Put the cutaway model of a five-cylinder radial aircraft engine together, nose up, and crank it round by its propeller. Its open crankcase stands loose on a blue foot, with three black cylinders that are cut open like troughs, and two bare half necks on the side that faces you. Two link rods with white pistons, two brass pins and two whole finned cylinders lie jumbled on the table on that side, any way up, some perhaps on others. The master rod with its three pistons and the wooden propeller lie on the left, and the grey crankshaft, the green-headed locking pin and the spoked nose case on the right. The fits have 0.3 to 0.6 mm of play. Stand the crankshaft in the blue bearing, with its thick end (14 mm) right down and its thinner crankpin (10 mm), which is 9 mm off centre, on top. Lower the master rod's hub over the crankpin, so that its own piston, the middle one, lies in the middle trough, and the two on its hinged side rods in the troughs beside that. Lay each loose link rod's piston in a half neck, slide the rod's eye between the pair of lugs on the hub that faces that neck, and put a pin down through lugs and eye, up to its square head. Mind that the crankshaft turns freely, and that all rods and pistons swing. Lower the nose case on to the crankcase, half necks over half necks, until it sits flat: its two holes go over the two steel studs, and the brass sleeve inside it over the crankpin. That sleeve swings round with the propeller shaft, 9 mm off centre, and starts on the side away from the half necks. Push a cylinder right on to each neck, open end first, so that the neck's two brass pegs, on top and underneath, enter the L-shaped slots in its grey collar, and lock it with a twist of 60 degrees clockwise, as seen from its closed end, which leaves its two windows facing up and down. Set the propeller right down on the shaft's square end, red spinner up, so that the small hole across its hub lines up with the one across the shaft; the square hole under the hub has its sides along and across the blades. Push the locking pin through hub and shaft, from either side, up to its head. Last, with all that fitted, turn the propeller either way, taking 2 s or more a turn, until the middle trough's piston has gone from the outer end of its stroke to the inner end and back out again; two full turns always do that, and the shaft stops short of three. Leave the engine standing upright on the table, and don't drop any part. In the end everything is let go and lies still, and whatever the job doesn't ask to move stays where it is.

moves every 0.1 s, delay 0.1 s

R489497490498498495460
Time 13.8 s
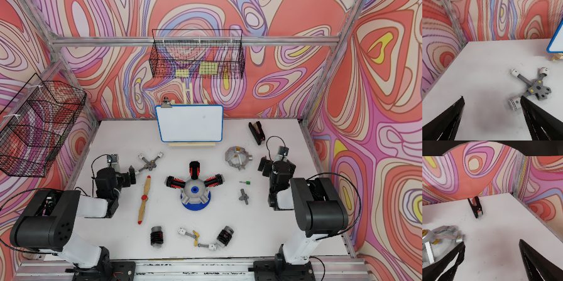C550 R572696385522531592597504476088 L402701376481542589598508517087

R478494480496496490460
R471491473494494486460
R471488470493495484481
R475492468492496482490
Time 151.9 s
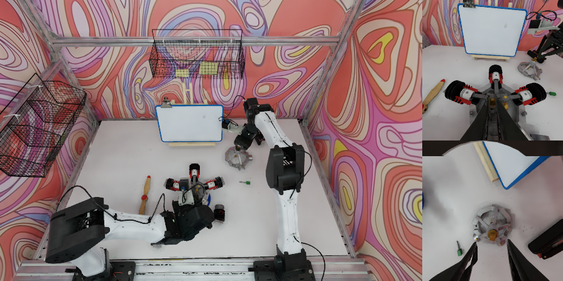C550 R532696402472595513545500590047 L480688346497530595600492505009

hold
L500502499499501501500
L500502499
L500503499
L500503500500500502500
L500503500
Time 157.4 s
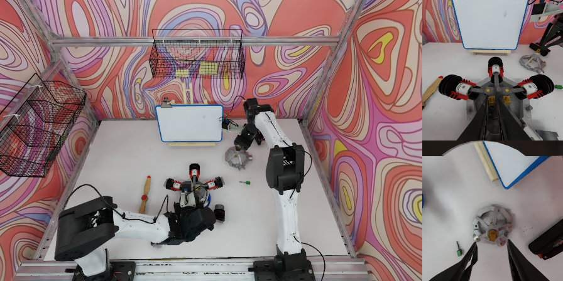C550 R532699401473595512545502589047 L481695346498535594600497503019

R498520503 L499493500503498500500
R497511507504499500500 L499487497503498500500
R497508506504499500500 L499483493503498500500
R498505505503499500500 L499478491503498500500
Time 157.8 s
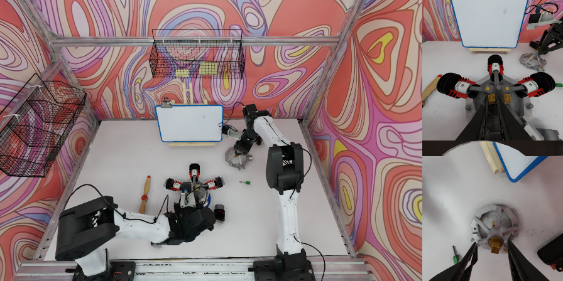C550 R532704400473596511545502589047 L480695346498535593600496504015

R498502504 L499474490503498500500
R498500503 L499472492504498500500
R498501502 L499469495505498498500
R498501501 L501467496506497496500
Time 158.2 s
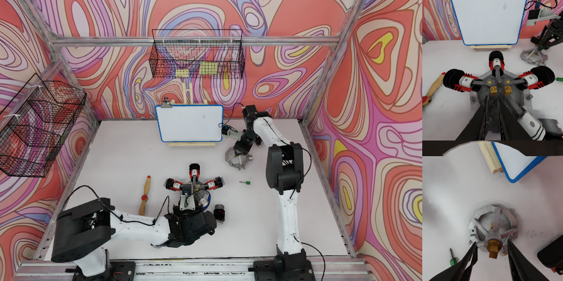C550 R532705401472595513545501590047 L479695342497539592600501503015

R498501501 L502464497507497495500
R498501501 L504463497508497495500
R498501501 L503462498508497495500
L503464500509497494500
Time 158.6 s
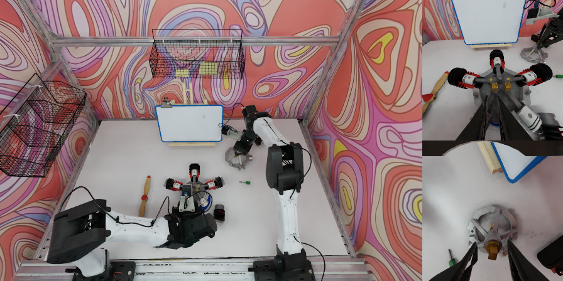C550 R532706401472595513545501590047 L479694340497540592600502502015

L503465502509497494500
L503467504509497494500
L503468504509497495500
L503468504509497494500
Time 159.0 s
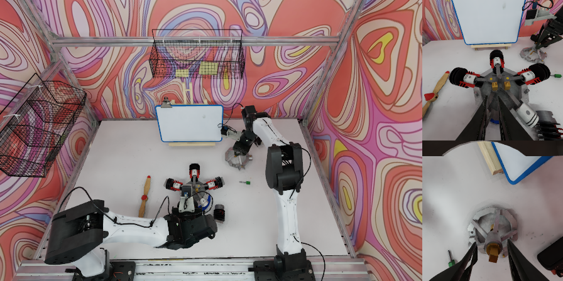C550 R532706401473595513544500590047 L479693339497540592600502502015

L503468504509497494500
L503470504509497495500
L501478503507497497500
L498489502505497500500
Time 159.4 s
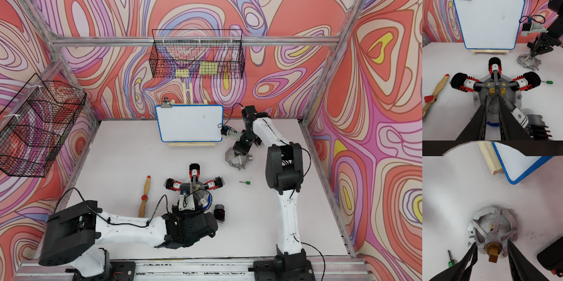C550 R532706401473595513544500590047 L480686340498535594600496504015

L497496501503498501500
L498500501
hold
L500502500
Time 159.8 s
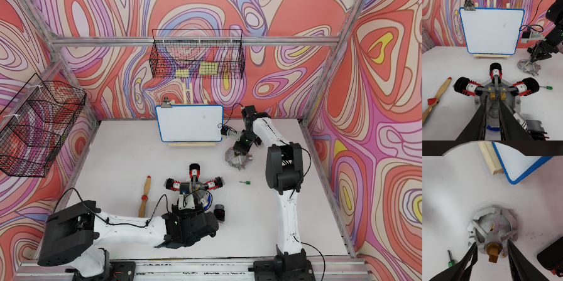C550 R532706401473595513544500590047 L480684341496532595600496506015

L500503500
L500503500
L500503500
L500503500
L500502500
L500503500
L500502500
R500500500500500500460 L500502500
R500500500500501500460 L500502500
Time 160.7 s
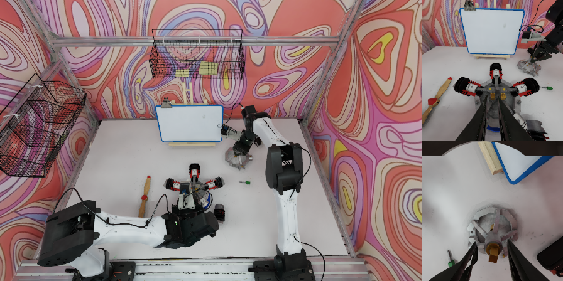C550 R532706401473595513544500590028 L480684341496532595600496506015

R500500500500500500471 L500502500
R500500499500500500473 L500502500
R500500499500500500473 L500502500
R500500499500500500473 L500502499
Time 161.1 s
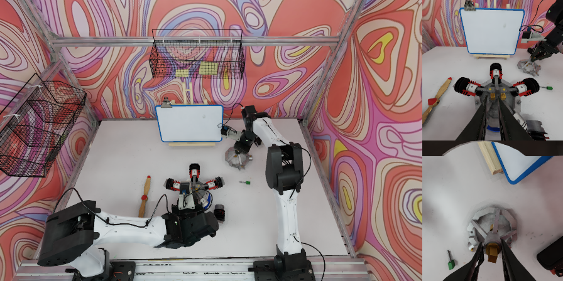C550 R532706401473595514544500590028 L480684341496532595600496506015

L501502499
L500502499
L500502500
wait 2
R500495500 L490501489495499499540
R500490500 L479500477490498498540
